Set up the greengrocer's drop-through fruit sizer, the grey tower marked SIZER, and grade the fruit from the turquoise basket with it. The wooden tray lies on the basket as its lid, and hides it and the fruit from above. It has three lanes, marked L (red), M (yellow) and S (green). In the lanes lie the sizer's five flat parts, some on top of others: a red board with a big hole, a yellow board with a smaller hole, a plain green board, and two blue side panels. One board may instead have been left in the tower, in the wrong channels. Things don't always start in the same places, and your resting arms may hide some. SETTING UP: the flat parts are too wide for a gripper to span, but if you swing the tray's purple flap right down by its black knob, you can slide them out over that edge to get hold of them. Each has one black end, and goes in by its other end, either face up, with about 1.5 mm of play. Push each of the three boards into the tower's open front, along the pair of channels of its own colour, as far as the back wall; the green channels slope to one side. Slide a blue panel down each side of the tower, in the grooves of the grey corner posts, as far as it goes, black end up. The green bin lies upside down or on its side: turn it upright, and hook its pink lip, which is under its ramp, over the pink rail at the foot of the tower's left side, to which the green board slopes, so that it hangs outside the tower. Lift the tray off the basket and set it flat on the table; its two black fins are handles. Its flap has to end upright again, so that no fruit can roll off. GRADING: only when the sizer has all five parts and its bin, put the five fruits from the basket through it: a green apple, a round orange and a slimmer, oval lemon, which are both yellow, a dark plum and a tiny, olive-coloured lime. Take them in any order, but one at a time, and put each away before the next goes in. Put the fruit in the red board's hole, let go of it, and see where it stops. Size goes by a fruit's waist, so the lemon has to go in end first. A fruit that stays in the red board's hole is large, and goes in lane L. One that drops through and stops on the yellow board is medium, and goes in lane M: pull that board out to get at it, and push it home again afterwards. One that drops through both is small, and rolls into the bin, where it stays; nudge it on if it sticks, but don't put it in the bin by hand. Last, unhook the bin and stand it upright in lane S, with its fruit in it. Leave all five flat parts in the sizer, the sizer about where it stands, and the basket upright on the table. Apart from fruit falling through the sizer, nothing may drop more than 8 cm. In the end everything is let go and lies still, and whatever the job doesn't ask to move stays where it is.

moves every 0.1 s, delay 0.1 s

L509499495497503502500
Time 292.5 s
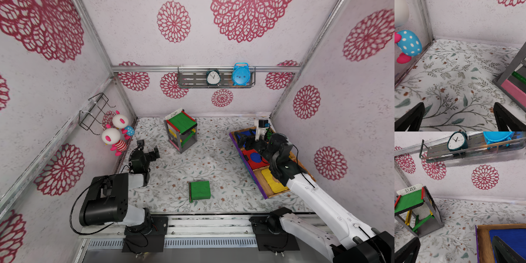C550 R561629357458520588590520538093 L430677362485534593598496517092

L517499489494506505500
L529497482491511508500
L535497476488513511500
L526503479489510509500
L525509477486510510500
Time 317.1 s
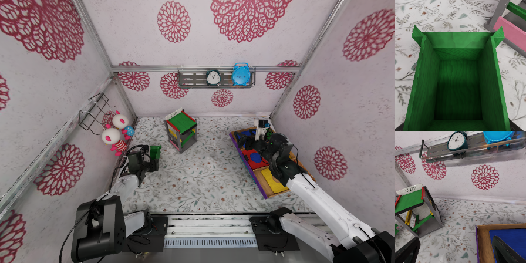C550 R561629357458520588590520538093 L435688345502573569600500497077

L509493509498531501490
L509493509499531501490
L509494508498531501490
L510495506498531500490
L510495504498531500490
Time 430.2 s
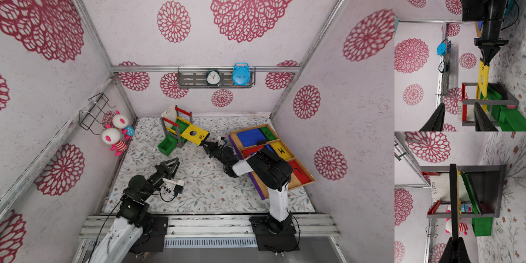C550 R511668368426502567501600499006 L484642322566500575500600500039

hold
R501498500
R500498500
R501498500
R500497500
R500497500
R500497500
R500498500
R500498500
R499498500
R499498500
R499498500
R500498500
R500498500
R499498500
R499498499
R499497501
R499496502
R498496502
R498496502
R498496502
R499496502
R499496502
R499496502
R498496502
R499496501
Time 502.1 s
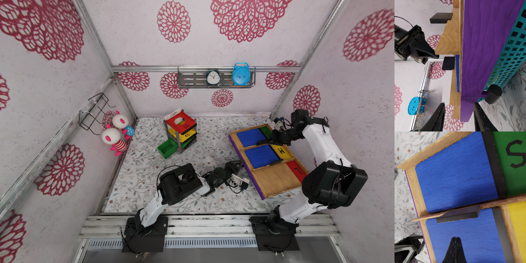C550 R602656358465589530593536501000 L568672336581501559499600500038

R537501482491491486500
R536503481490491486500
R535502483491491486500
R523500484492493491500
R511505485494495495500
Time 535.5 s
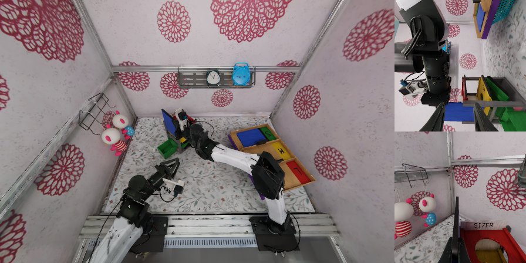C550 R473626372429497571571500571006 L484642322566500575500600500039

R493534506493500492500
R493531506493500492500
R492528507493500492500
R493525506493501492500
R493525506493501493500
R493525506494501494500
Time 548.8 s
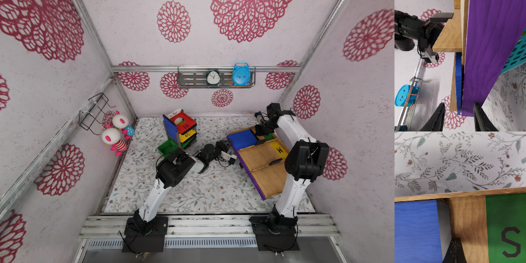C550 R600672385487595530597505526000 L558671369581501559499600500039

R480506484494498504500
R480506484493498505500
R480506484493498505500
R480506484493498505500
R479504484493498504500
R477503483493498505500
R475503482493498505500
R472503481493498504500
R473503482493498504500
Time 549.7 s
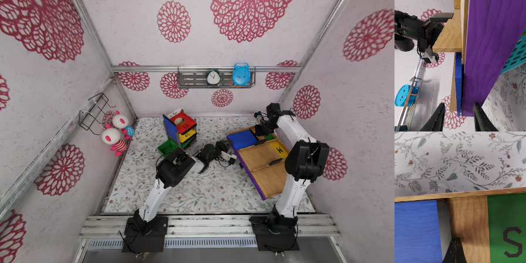C550 R600672385487594530596505526000 L558671369581501559499600500039

R473503481493499504500
R474503481494499505500
R476503482494499505500
R478503482494499505500
R480503484494499504500
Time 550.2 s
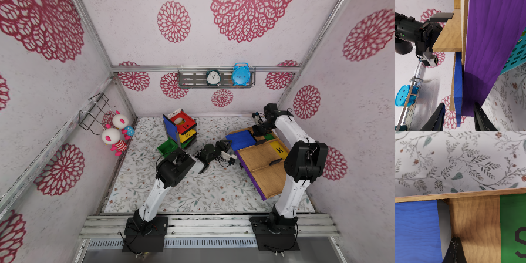C550 R596672384487595530596505526000 L558671369581501559499600500039

R482503484494499504500
R482503484494499504500
R482503484494498504500
R482503484494498504500
R484503485494498504500
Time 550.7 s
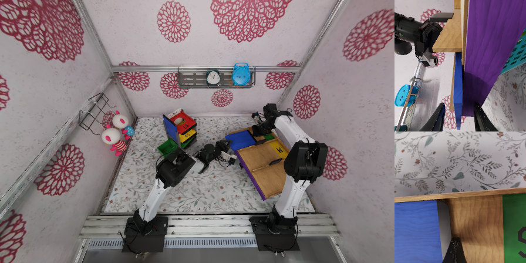C550 R595672384486595529596506526000 L558671369581501559499600500039

R487503486495499503500
R489503488495499503500
R493503490496500502500
R496503493496500501500
R498503494497500501500
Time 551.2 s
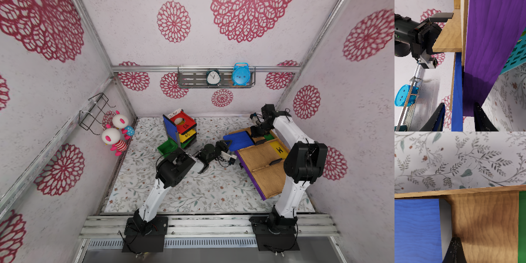C550 R592672381484595527596509527000 L558671369581501559499600500039

R498502495
R499502495
R499502495
R499502496
R500502497
R500502497
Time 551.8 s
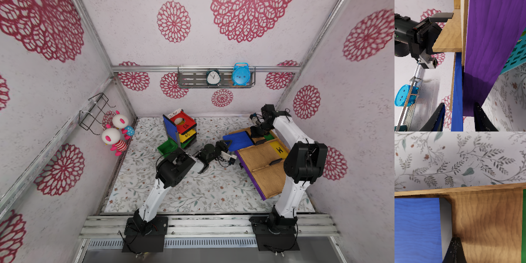C550 R592672381483595526596510527000 L558671369581501559499600500039

R500502497
R500502497 L497500499
R500502497 L494500499
R500502497 L492500498
R500502497 L490499497
R500502497 L489499498
R500502497 L489498499
R500502497 L491498501
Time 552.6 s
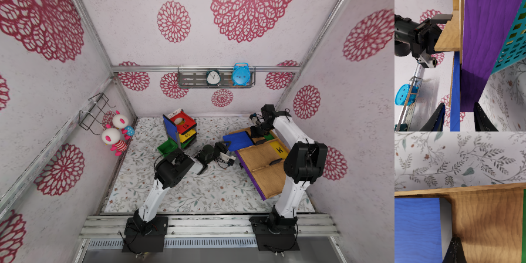C550 R592672381483595526596510527000 L556672368581502559499600499039

R500502497 L493498502
R500502497 L495498502501500500460
R500502497 L496499502501500500460
R500502497 L496499502501500500483
R501502497 L496500502500500500494
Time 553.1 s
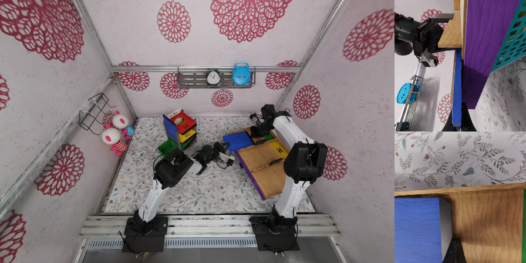C550 R592672381483595526596510527000 L555671368581501559499600499006

R501502498 L497500502500500500494
R501502498 L498500502500500500494
R501502498 L498500502
R501502498 L499500502
R501502498
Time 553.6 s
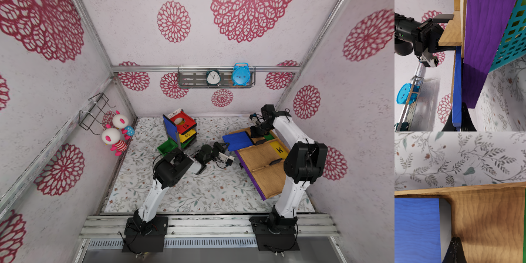C550 R591672380483595525596510527000 L554671368581501558499600500006

R501502498
R501502498
R501502498
R502502498
R501502498
R505489499 L497481498502499499494
R508477500500500500500 L494463495503499498494
R510462501501501500540 L493461494503499498494
R512451508506502501540 L495463495503500497494
R511448510507502501526 L499474495
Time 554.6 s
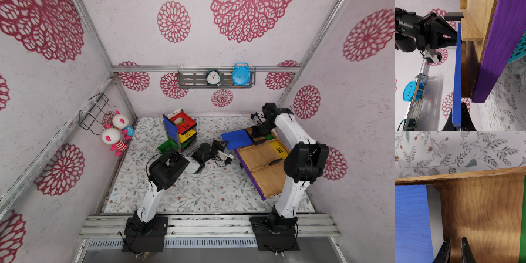C550 R592666378482596521596512525027 L551664367580500559500600501006

R497458492506504508500 L501482491
R491465483508509514500 L499486490
R485469474511513519500 L494486487497502502494
R479459474515515522500 L490478488
R472452477519514524500 L485473489500500500494
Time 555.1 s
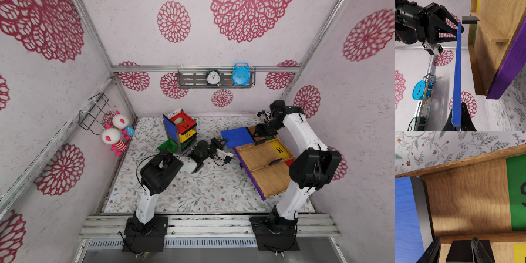C550 R593659371478595523597518517040 L550657365582499558500600501006

R468453479519514526500 L481472490
R465457478518513527500 L474478491501499499494
R465460477516513528500 L469483491502500498494
R466459479517513527500 L467489492
R471455484519514525500 L467492489501503498494
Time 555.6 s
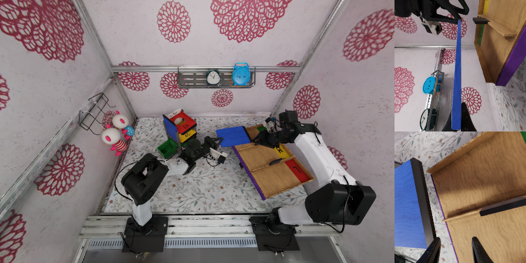C550 R585651355463584539591541499041 L540648359582499557500600502006

R482451493523518521500 L470494484501506499494
R486450496524519520500 L471493481501507499494
R487450496524520520500 L472493480501508498494
R487448495524521520500 L473495480500508499494
R488449497524522520500 L476500484499508500494
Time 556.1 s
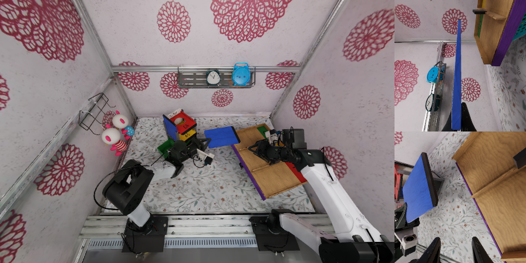C550 R572645339449568552574566487041 L523646357581499558500600501006

R490449498524523520500 L479503488498508501494
R493454505524525520500 L490506490497508501494
R494457509523527521500 L499508491497507501494
R495462517524528522500 L506508491497506501494
R497463522524530524500 L506507492497505501494
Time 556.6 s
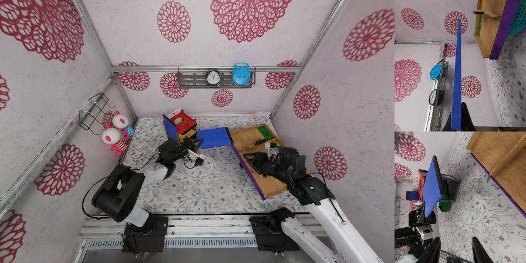C550 R561643326445550567554582483041 L514645355584499555500600502006

R499466530526532526500 L505507494497504501494
R500467534526533528500 L505507494497503501494
R502465537527532529500 L504506495498503500494
R504459538527531529500 L504504496
R506454536527528528500 L503502498
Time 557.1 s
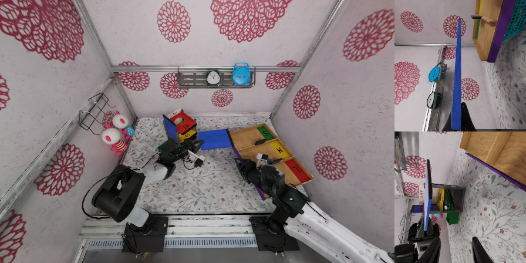C550 R553654329454537581537591480041 L514646353585500553500600501006

R509446529525522525500 L503501499
R509444524524520524500
R508445521523518523500
R506453518521516521500
R508459517518515519500
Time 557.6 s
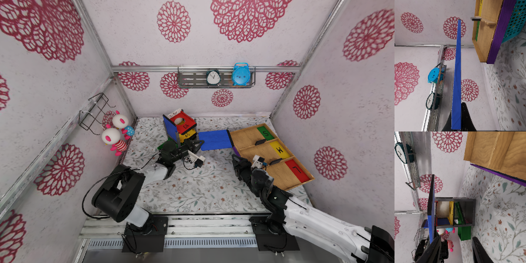C550 R551655335463523590522596485041 L514646353586500552500600500006

R509459516518514519500
R509455515518513519500
R508457514517513519500
R508459513516512518500
R509458511515511516500
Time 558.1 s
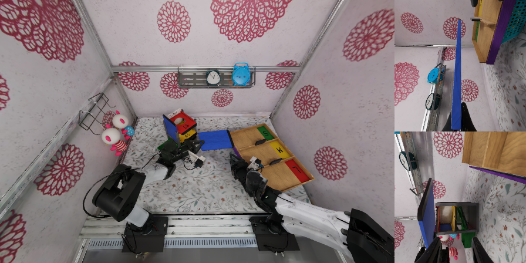C550 R549658337467518593516598487041 L515646353586500552500600500006

R511457510515510515500
R512456509514510514500
R511460508513509512500
R511463508512509511500
R511464508511508511500
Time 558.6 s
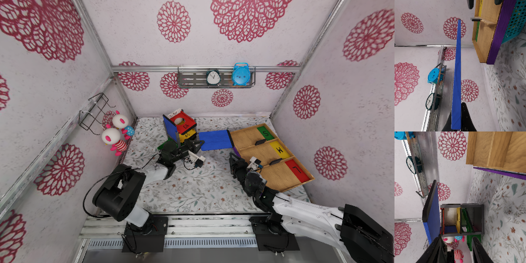C550 R549656338469513594511599490041 L515646353586500552500600500006

R510467507510507510500
R507470505509505509500
R504474504508504507500
R502478503506502506500
R500484502505501504500
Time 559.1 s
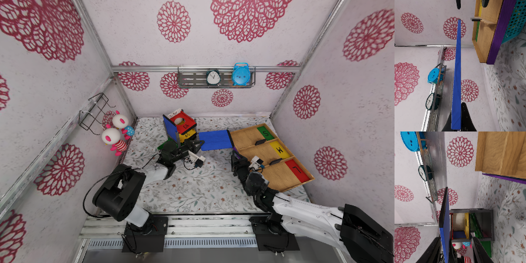C550 R551652339474506596505600495041 L515646353586500552500600500006

R500491501503500502500
R500497500
hold
R499502500
R499502499
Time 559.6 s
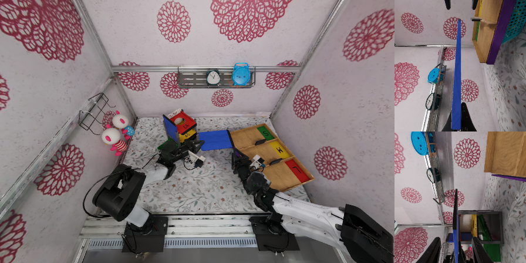C550 R551647340475500597501600500041 L515646353586500552500600500006

R499502499
R499502499
R499502500
R499503500
R499503500
R499503500
R499502500
R499502500
R499502500
R499502500
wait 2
R497501507
R495500514500502500500
R495498513
